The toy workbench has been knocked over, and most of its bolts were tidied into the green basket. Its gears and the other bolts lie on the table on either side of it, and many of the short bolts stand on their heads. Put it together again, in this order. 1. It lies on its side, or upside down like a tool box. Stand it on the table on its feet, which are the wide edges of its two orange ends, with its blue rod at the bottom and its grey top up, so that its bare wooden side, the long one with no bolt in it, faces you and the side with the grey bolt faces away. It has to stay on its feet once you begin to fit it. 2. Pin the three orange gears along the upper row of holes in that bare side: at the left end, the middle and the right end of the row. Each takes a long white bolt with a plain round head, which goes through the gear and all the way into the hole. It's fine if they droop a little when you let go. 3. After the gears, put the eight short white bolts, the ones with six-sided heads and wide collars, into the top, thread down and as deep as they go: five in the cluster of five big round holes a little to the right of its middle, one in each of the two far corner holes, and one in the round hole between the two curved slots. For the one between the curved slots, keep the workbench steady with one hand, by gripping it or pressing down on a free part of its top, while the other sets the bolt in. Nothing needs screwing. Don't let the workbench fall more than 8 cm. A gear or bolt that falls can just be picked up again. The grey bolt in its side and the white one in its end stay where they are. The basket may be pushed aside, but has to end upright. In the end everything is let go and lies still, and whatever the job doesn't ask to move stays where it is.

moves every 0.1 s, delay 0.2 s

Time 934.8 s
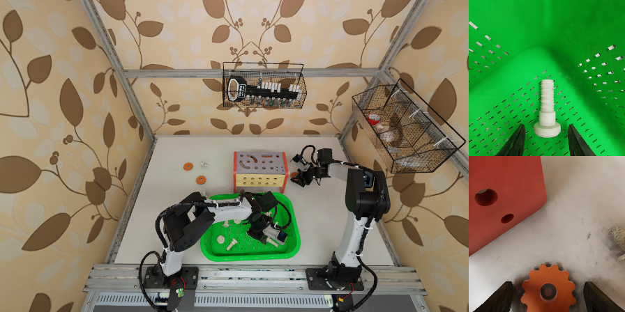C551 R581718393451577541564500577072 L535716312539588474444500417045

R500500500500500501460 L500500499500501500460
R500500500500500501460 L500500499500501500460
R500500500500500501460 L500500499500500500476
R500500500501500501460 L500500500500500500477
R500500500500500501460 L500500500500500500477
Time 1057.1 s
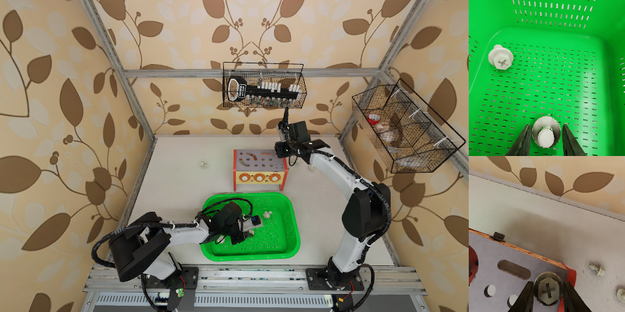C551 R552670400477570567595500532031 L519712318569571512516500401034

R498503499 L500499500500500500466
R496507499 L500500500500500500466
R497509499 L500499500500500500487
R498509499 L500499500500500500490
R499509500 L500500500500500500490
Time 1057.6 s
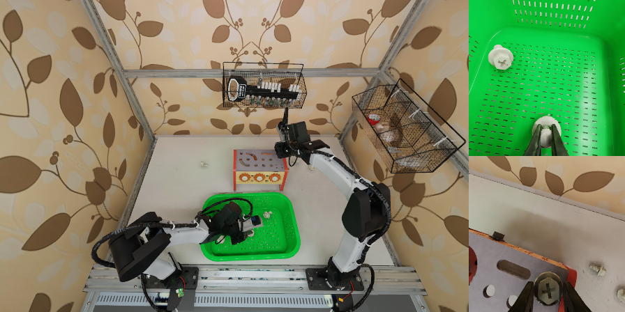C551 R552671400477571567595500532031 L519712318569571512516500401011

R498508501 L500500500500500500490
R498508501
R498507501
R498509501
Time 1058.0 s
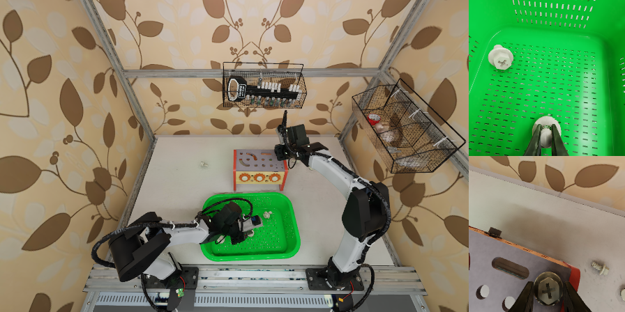C551 R553674400478571567595500532031 L519712318569571512516500401011

R499508501
R499504501
R498502502
R498501501
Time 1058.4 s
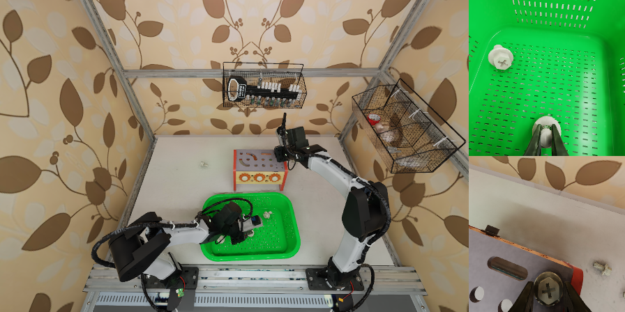C551 R553677400477571567595500532031 L519712318569571512516500401011

R498502501
R499502500
R499502500
R499503499
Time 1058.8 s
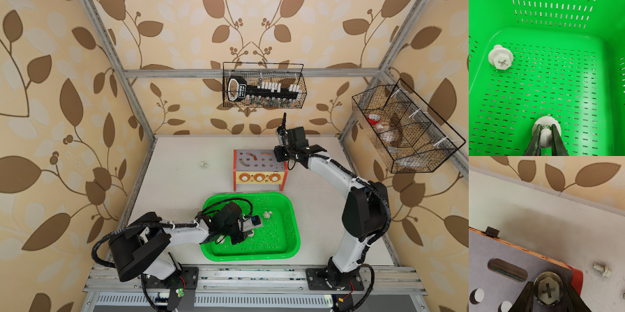C551 R552676400477570568595500532031 L519712318569571512516500401011

R499502500
R499502499
R498501499
hold
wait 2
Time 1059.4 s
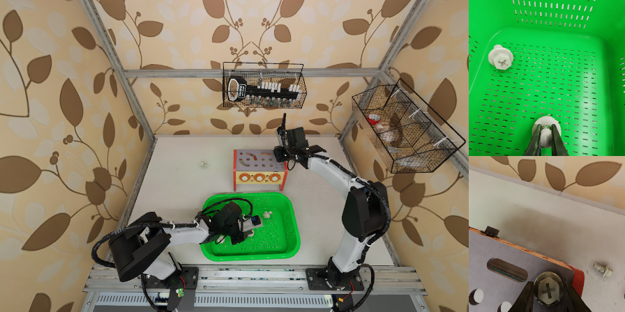C551 R552677400477570567595500532031 L519712318569571512516500401011

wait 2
R501500500500500500514 L494486499
R501500500500500500514 L488472499
R500500500500500500512 L483459499
L487466500
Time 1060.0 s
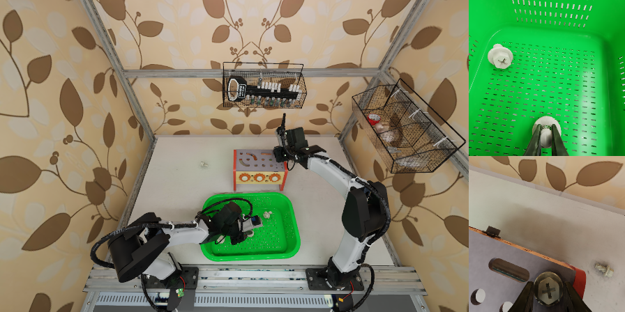C551 R552677400477570567595500532037 L518711318569571512516500401011

L489467500500502500490
L488469497500504500490
L486461498502505498490
R502486497498499501500 L493460503507507493490
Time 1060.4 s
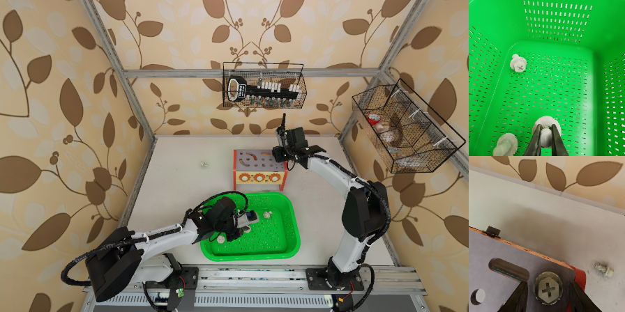C551 R552677400477570567595500532043 L514700319570570515518502402011

R503471493497499502500 L499466507511510491490
R504465492497499502500 L503479507510510492490
R499467489494497507500 L507480510514511490490
R496477482489495510500 L511475514518512486490
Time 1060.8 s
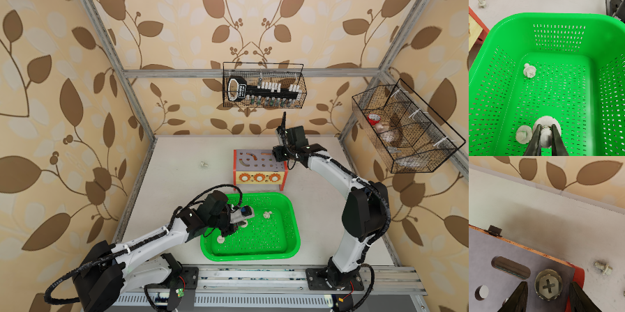C551 R552674400477571566595501532043 L511690321574565517516507402011

R495483477484494513500 L513472517523512484490
R493485476482494515500 L513472518524512484490
R491489475481494516500 L514472518526513484490
R489494474479494516500 L514471519527512484490
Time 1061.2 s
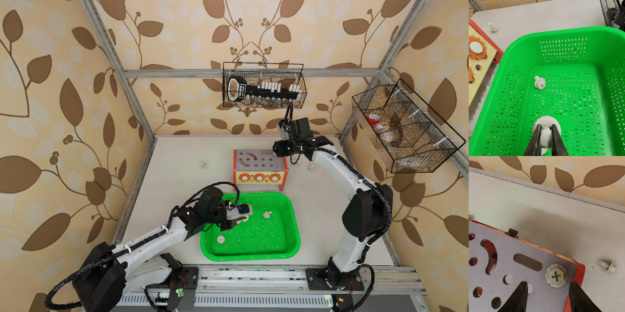C551 R550666397468573560593511535043 L513686325581555520510520403011

R489495473478494517500 L513472518528512485490
R489493473478494517500 L513471517529511485490
R489491473479494518500 L512469517530511485490
R489489472479494518500 L512469517530510486490
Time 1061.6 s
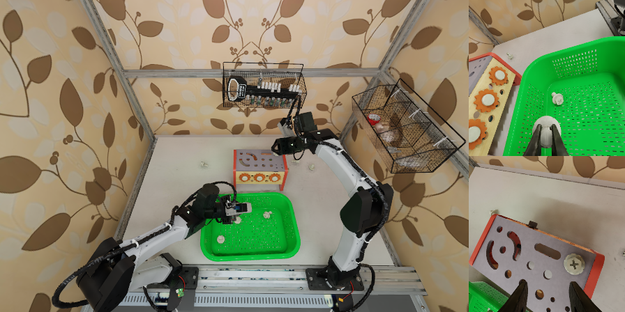C551 R547664393455576547588531536043 L516681331589539523506539408011

R489489472479495518500 L511469517531510486490
R489488472478495518500 L510469516531509487490
R489487472478496518500 L509469516532508488490
R489486472478496518500 L508468515533508488490
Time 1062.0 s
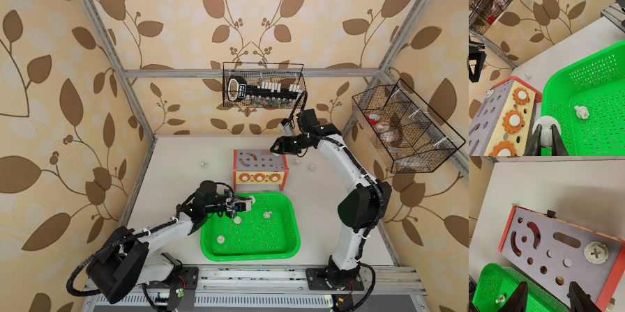C551 R545662388442575532581549532043 L519675337594524524505559420011

R489486471478496518500 L508467515533507488490
R489485471478496519500 L508466516534506489490
R489484472478497519500 L509462517535506489490
R490483473478497519500 L508460517536505489490
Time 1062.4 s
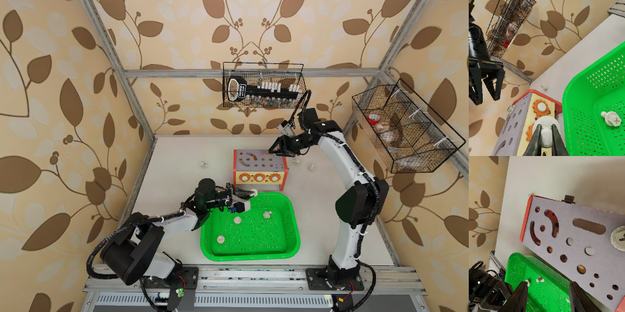C551 R541660383430569518572566523043 L521672342597510522507576436011

R490482474478498519500 L507463517535504489490
R490481474478498520500 L506466516535503490490
R490481474478498520500 L506468516534503491490
R491483475477498519500 L505469515533502492490
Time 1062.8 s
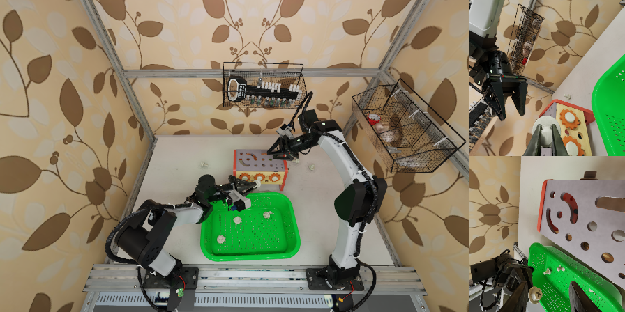C551 R538657378421560506561579512043 L524665348598496519512590459011

R494487479481498515500 L503475510526501494490
R494490480484499512500 L502480507521501495490
R494493481487499510500 L501486506517501496490
R494493481489499509500 L501488508514500497490
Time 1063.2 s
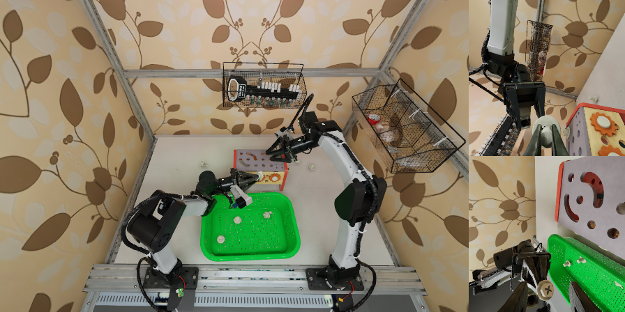C551 R536654374413549498549587500043 L526658352598485514518597482011

R494485482493499509500 L501491508512500498490
R494479482496499509500 L501491508511500498490
R493475480498498509500 L501492508510499498490
R492474479498498509500 L501494509509499498490
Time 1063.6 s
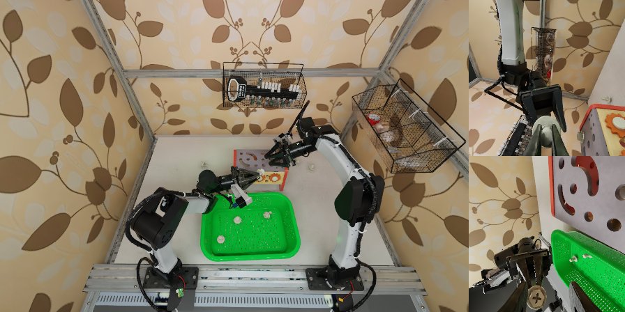C551 R535659372411546494546588489043 L526655353598481511520598494011

R494475481499498508500 L500496508507499499490
R496478484499498507500 L500496507506499499490
R498479487500498506500 L499497506504499499490
R499480487500498505500 L500498506503500499490
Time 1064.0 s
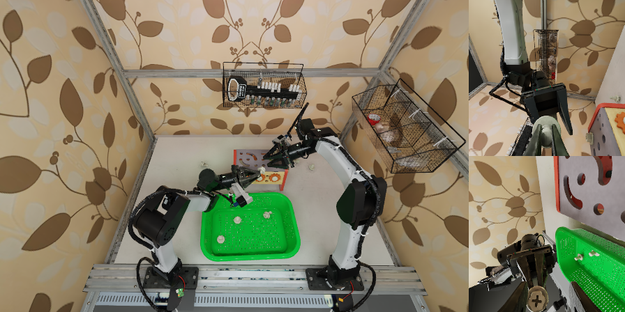C551 R533657370410543493543589487043 L527654353597479510521598500011

R499481487499498505500 L500498506
R499481487499498505500 L500499506
R499483487499498504500 L499499505
R500488490499498503500 L499499503
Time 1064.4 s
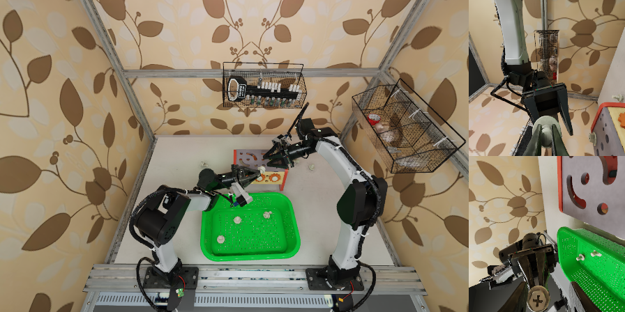C551 R533656369409541493542590487043 L527654354597478509522598502011

R500494494
R500499498
hold
R500501502
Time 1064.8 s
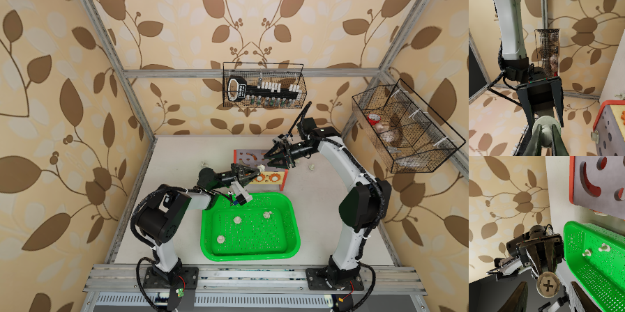C551 R532652366408538491539591487043 L526653355597478509522597503011

R500501503
R500501503
R500501503
R500503503
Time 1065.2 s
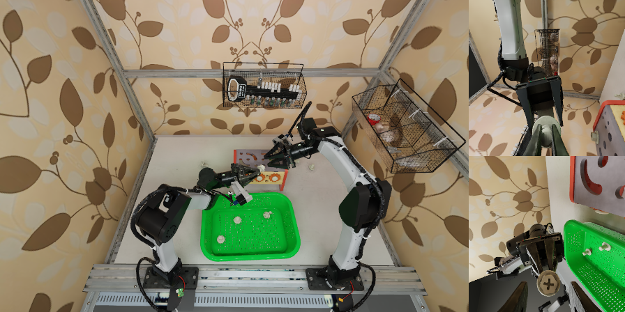C551 R532652366408538491539591487043 L527653355597478509522597503011

R500503502
R500504502
R500504502
R500504502
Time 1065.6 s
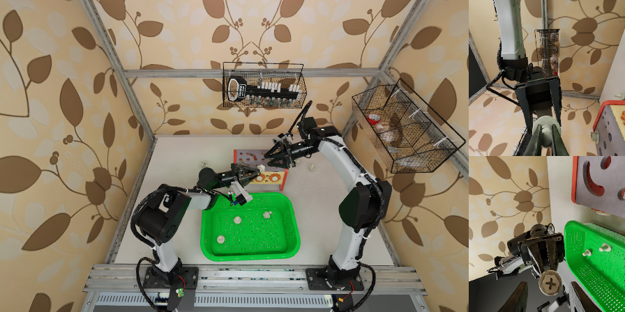C551 R532651366408538491539592488043 L527653355597478509522597503011

R500504502
R500504502
R500503501
hold
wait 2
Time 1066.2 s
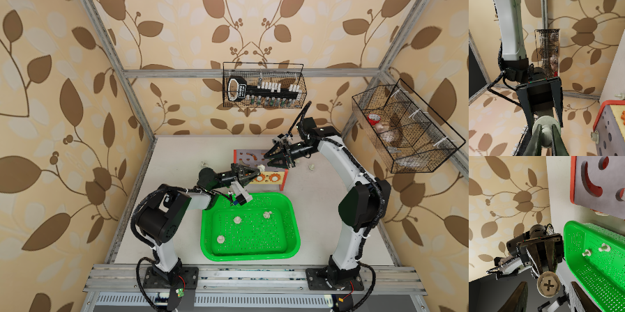C551 R532652366408538491539591488043 L527653355597478509522597503011

R497502496
R494503492
R492504488
R494498489
R496490490504500500500
R497487491505501500500
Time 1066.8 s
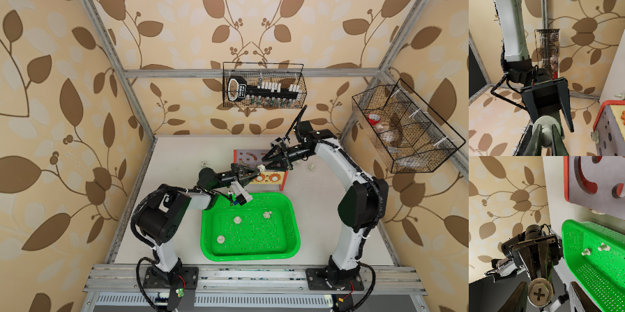C551 R530656365408538489539591484043 L527653355597478509522597503011

R497490489504501500500
R496493487
R496493488
R498493491
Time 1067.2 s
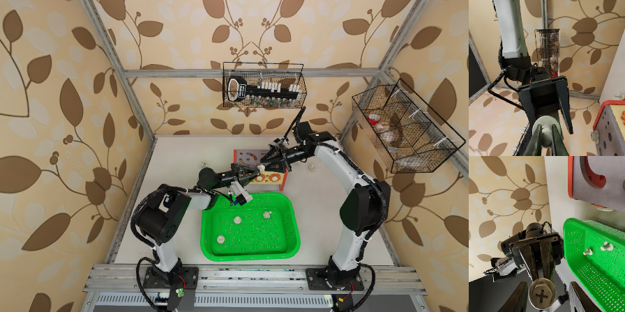C551 R529655363408537489539591486043 L527653355597478509522597503011

R498493492
R498493492
R498493492
R498493492
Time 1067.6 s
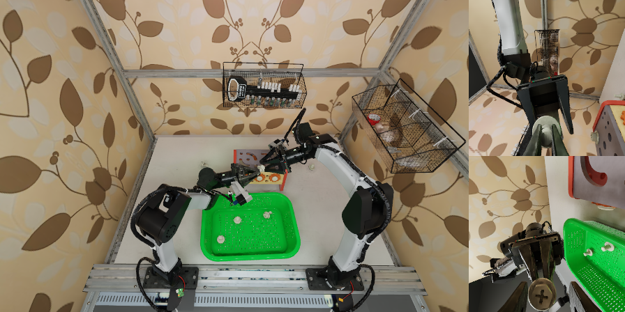C551 R528655362408537490539591486043 L526653355597478509522598503011

R498493491
R499493492
R499494493
R502498499
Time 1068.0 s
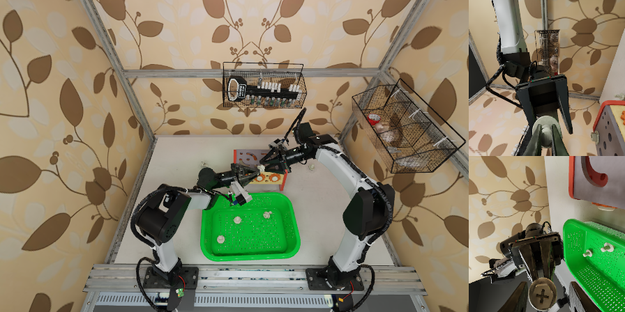C551 R528654361408538491539591488043 L526653355597478509522597503011

R504502503
R504503503
R502503502
R502503502
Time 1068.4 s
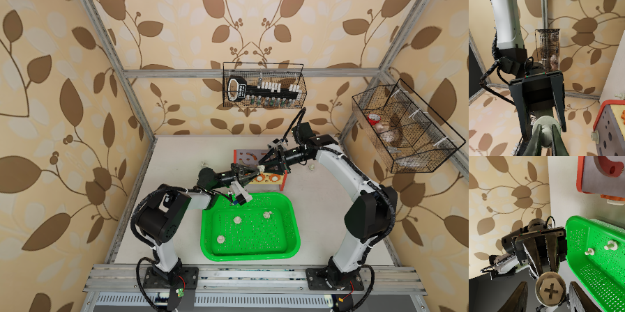C551 R527653360408538490539592489043 L526653355597478509522597503011

R502502502
R501502502
R500502501
R500502501
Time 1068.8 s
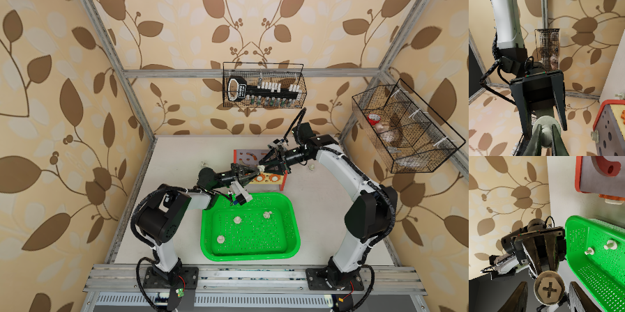C551 R527653360408538490539591489043 L526653355597478509522597503011

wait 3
R501501503
R503501505499500500500
R503501505
R501501504
R499499503
R498498503
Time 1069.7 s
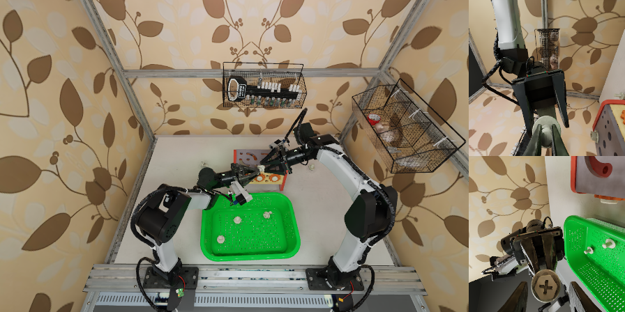C551 R528654360408538491539591486043 L526653355597478510522597503011

R498498503
R498498503
R498498502
R499498501
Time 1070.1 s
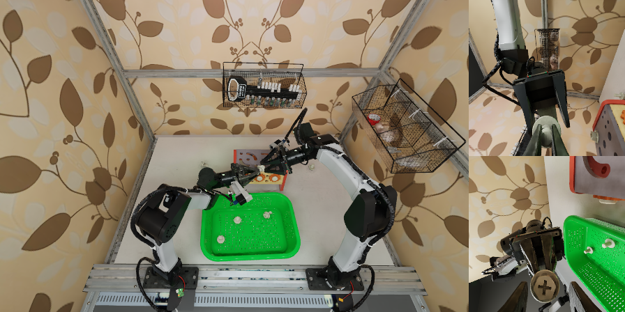C551 R529654360408539490540591486043 L526653355597478510522597503011

hold
hold
hold
hold
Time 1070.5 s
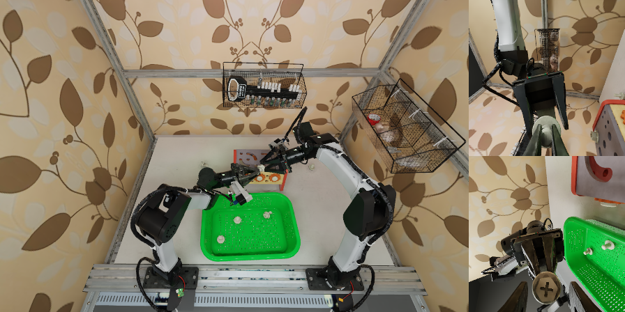C551 R528653361408538490539591488043 L526653355597478510522597503011

R499500500500500501460
R499500500500500501460
R500500500500500500471
R500500500500500500471
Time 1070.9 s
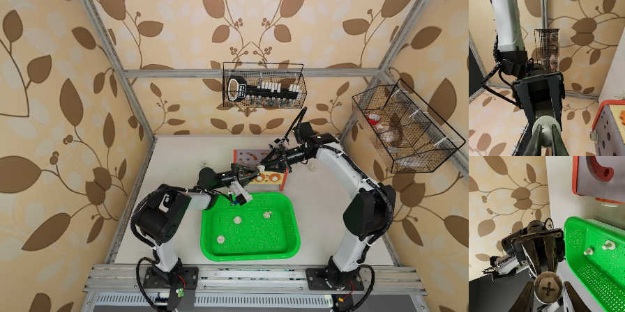C551 R528653361408538490539591488030 L526654355597478509522598503011

R500500500500500500471
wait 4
L500499500501499500523
L500499500501499500523
L500499500501499500518
hold
hold
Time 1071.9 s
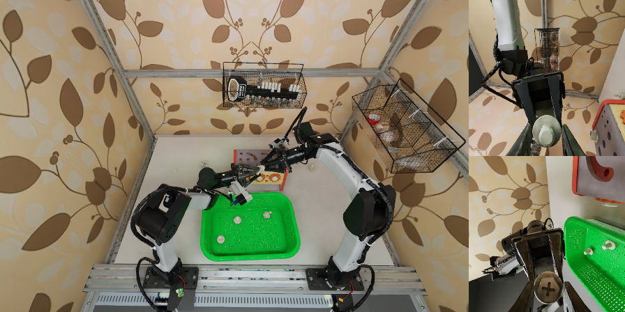C551 R528653361408538490539591488030 L526653355597478510522598503033

hold
L486505495496500501500
L473510490491499501500
L471510488491500501500
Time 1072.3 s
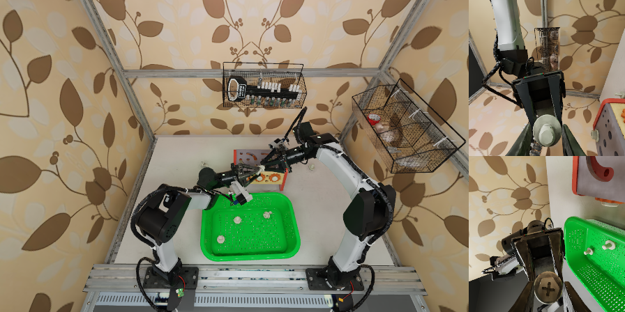C551 R528653361408538490539591488030 L526654356597478510522598503033

R506499509502500499490 L475504493487500500500
R513498518504500497490 L482500499483501499500
R511499519508500495490 L484504502477500499500
R508502513511499492490 L484510505472499500500
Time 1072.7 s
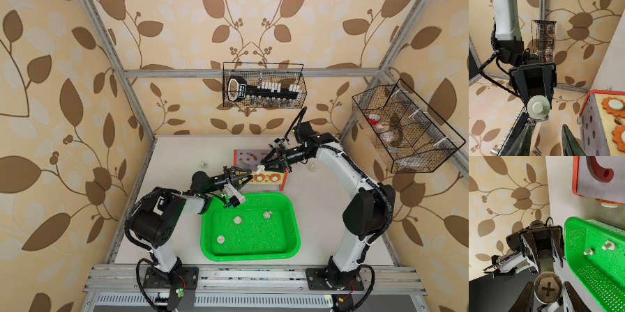C551 R529653362408538490539591489030 L519657356597481517520598494033

R505506505512499489490 L484513507469499500500
R503506506514499488490 L483514509468498499500
R503508508515499487490 L483515510468496499500
R503509509515500486490 L483516510468496499500
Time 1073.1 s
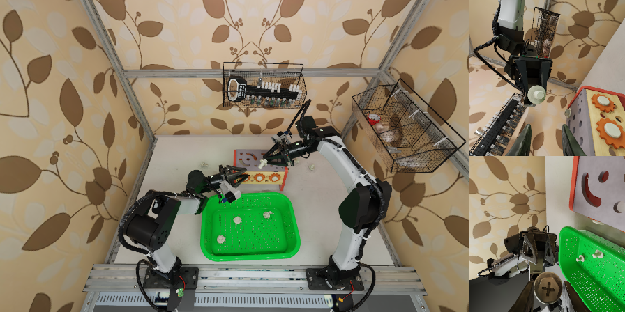C551 R531652368410543495543590498030 L514659358596485523521594473033

R503508510516500486490 L483514510468495498500
R503509511516500486490 L483514510468495497500
R503507512517500487490 L483515510468495497500
R503505514518501487490 L483516510468495497500
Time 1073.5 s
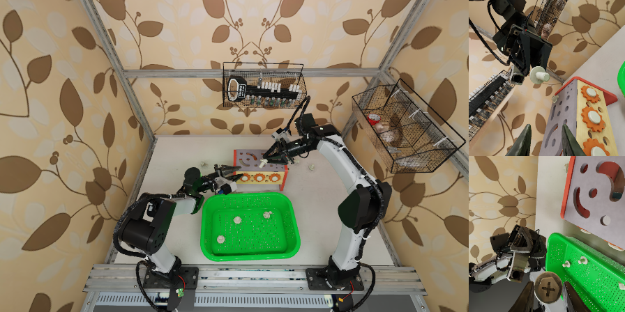C551 R532654370415552500552585509030 L509662363594491532524583449033

R504503515519501487490 L483516509468494497500
R504501516520501487490 L483514509469493496500
R504498516521501488490 L484512509470493495500
R504496516522502488490 L483511510470493495500
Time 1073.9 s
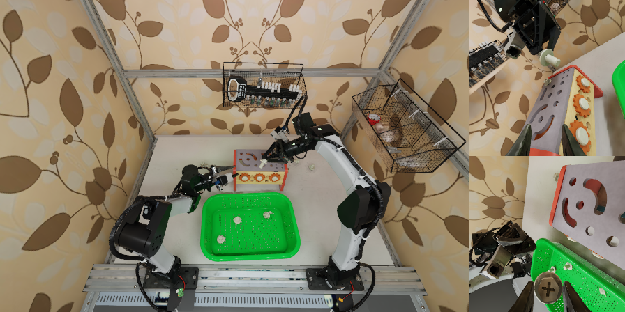C551 R532657372421560506560577519030 L504667367592500540530564429033

R504494516522502488490 L483510511471493494500
R505493514522502488490 L484506512472492494500
R506492513522502488490 L485503512474492493500
R507491513523503488490 L485503511474492493500
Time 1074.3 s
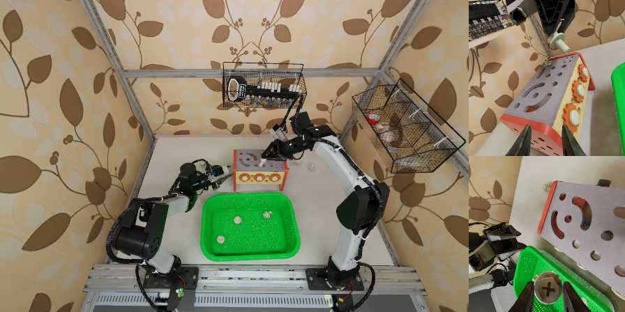C551 R532659377427567515568567530030 L499673371588511547540540417033

R506489510519503491490 L489500507482494495500
R506488510518503492490 L490499506483494495500
R506487511517503493490 L491498505485495495500
R506488511517503493490 L490496507486495495500
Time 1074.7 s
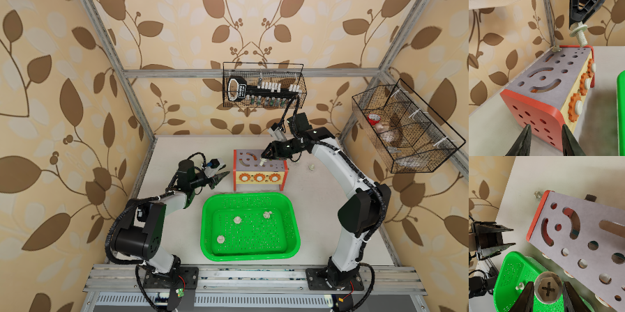C551 R533660379433571524573556538030 L495676374584519551548518414033

R505487508514502494490 L493493505491496496500
R504486507514502495490 L495493504492497496500
R504485507514503495490 L495494503492497496500
R504485507514503495490 L494493504492497496500
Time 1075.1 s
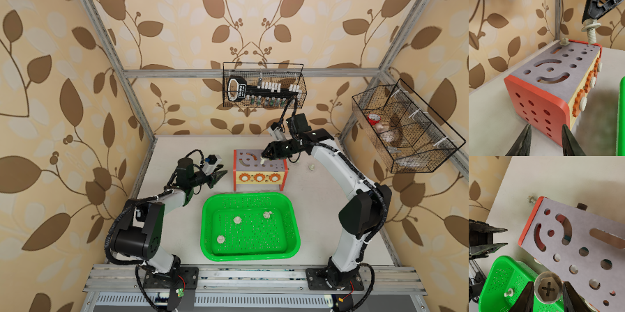C551 R534661381438572530576549542030 L492678376581525553554504416033

R504484507514503495490 L493493505492496496500
R504484507514503495490 L493494505492496496500
R504484506512503497490 L496493503495498497500
R504484504510502498490 L498492502498499497500
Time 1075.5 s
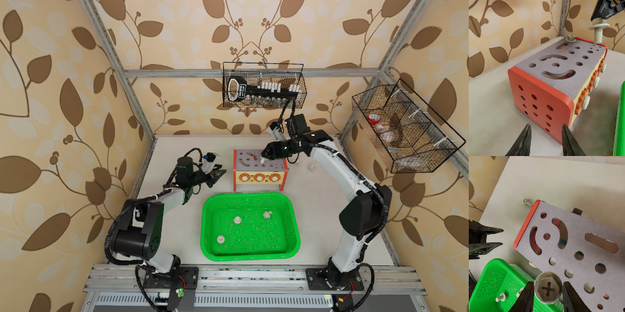C551 R534662383441573534579543544030 L490680377579528554558495419033

R504483503509502499490 L499490501
R504483502509502499490 L500490501
R504483502508503499490 L500490501
R503484502507502499490 L500490501502501498500
